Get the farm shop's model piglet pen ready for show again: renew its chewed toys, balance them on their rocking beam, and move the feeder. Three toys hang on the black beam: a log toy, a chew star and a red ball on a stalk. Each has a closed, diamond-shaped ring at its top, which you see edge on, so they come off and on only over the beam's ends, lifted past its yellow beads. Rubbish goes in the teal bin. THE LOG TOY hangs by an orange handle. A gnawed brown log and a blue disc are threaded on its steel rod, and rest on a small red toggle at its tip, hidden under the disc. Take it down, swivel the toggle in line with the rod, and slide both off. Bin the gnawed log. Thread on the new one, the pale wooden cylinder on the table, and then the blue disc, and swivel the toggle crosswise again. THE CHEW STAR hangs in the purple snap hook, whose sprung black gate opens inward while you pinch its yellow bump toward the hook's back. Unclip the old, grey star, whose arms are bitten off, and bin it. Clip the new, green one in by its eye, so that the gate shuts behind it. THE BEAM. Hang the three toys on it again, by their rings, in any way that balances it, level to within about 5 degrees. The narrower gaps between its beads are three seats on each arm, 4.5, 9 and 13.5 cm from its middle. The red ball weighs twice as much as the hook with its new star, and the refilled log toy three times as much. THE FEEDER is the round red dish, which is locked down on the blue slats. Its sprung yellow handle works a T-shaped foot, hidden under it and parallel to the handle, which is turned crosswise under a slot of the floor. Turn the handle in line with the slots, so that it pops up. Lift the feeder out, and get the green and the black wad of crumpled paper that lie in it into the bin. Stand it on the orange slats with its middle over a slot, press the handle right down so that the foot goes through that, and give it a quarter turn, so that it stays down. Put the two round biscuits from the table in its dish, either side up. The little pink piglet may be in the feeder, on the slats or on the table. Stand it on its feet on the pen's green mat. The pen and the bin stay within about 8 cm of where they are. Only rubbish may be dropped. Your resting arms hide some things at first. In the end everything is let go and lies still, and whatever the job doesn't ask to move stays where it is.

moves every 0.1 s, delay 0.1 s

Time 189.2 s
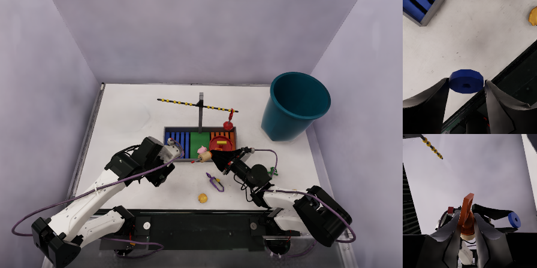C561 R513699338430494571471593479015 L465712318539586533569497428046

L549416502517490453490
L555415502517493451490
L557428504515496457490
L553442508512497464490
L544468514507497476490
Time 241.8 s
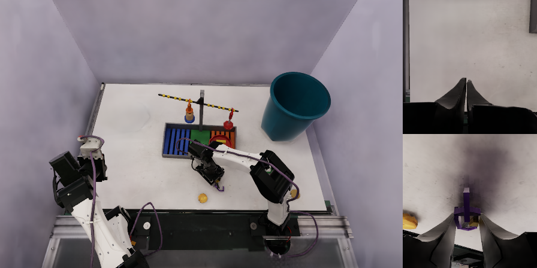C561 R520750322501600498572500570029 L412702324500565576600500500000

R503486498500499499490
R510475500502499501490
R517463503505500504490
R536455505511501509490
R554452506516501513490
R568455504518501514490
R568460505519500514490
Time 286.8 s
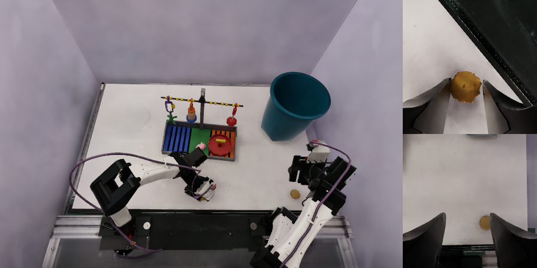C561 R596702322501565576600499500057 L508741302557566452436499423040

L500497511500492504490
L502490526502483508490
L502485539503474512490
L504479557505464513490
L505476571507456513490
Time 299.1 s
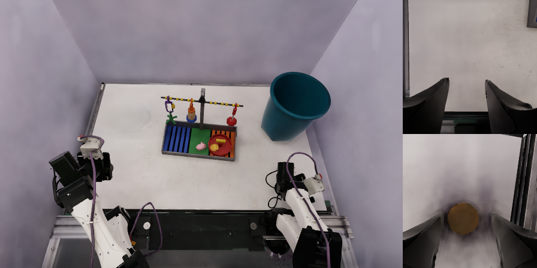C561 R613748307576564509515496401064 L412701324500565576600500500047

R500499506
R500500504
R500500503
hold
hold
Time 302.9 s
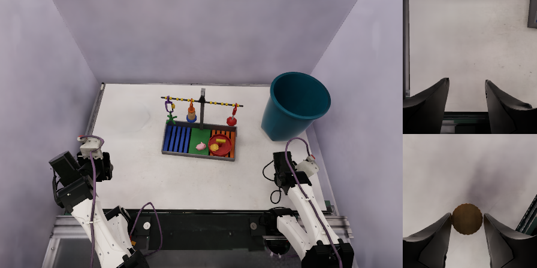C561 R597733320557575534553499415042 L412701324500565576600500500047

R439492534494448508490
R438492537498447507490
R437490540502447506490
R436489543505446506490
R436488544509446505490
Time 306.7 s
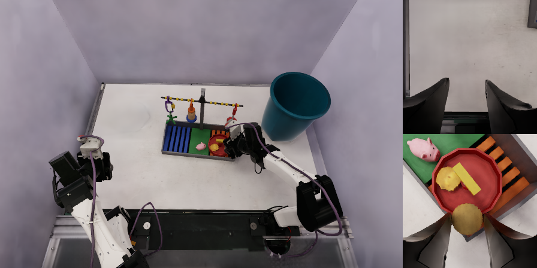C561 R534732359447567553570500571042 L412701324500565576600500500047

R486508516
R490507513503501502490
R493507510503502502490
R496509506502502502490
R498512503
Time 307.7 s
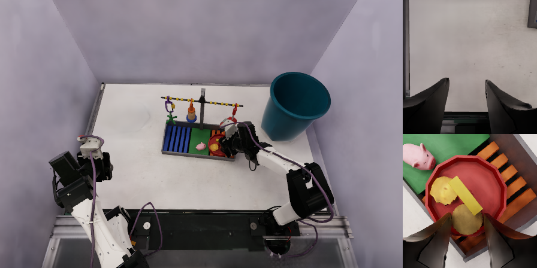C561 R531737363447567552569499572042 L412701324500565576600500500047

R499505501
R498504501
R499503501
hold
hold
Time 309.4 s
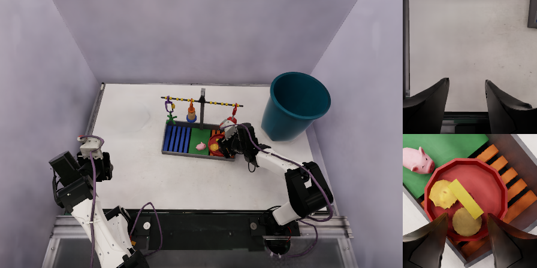C561 R529738364446564555571498571049 L412701324500565576600500500047

R504504495496500498500
R504505495496500498500
R504504495496500498500
R505499493496500498500
R506494492496500498500
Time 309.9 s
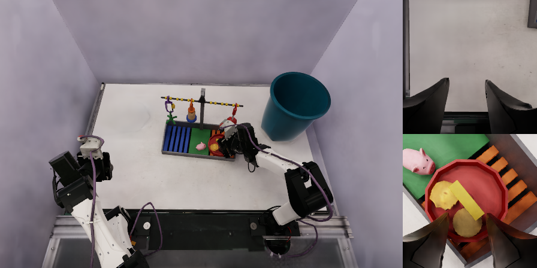C561 R529738364446564555570499571048 L412701324500565576600500500047

R511484487497500499500
R516475481
R528469472499502499500
R538468467499505500500
R549474460497511499500
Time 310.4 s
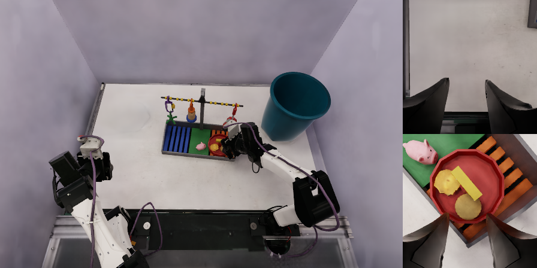C561 R534731359449566554572500569048 L412701324500565576600500500047

R556484454495516498500
R559489451493519498500
R561490452493521498500
R561490453493522499500
R560491453493522499500
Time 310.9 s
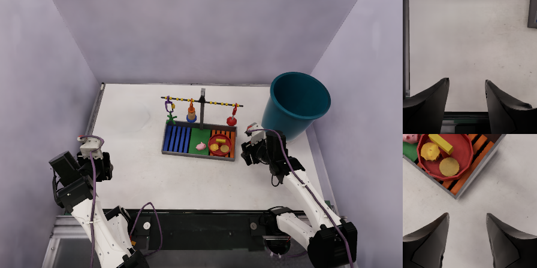C561 R555718347460564566585499553048 L412701324500565576600500500047

R557493452492521500500
R554493453492519500500
R552488456493518500500
R549480459496516501500
R545475465499514500500
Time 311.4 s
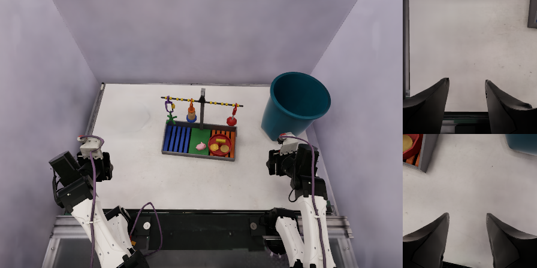C561 R580711333485566573598500520048 L412701324500565576600500500047

R540476468501512500500
R527484477500507500500
R517488484501504500500
R504493492
R497497497501495500500
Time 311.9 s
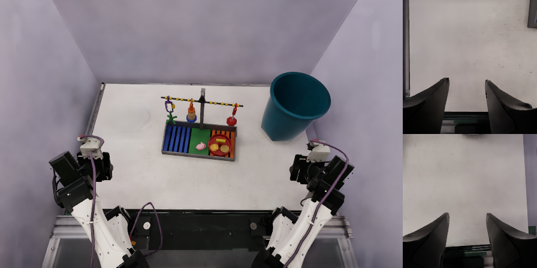C561 R597703323504565576600499495048 L412701324500565576600500500047

R495498500500495500500
R496498501501495500500
R496498501501496500500
R497497501501496500500
R497497501501497500500
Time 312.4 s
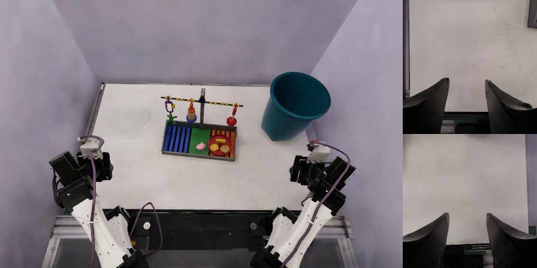C561 R596703322502565576600499498048 L412701324500565576600500500047

R498498501
hold
hold
hold
hold
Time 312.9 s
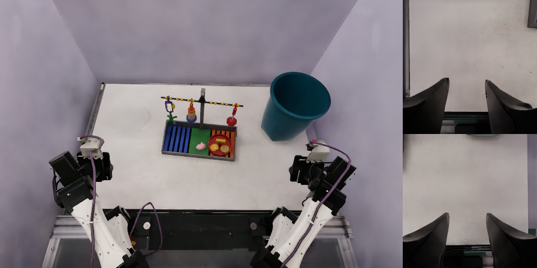C561 R596702323500565576600499500048 L412701324500565576600500500047

hold
hold
hold
hold
hold
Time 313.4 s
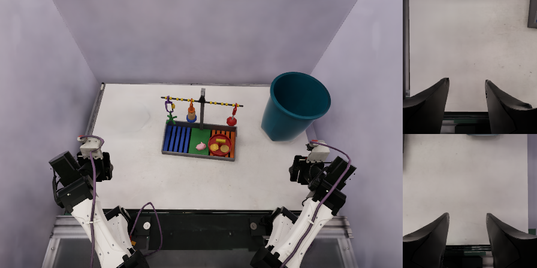C561 R596702323500565576600499500048 L412701324500565576600500500047

hold
hold
hold
hold
hold
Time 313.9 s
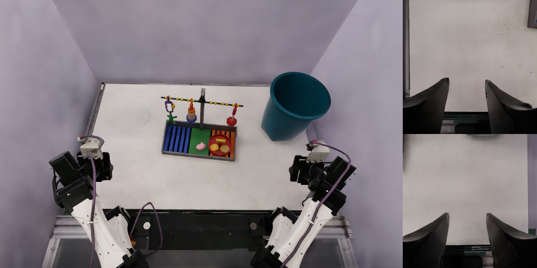C561 R596702323500565576600499500048 L412701324500565576600500500047

done
